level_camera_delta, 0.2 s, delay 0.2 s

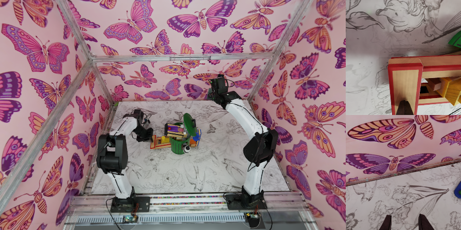R 256 613 660, 17 57 81, 98 2 -22, 30. L -144 818 443, 42 91 -2, 91 -42 1, 0. Camera 888, -1 78 62, 100 1 0

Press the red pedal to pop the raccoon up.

R551548522492498500501 L505487499501500502500
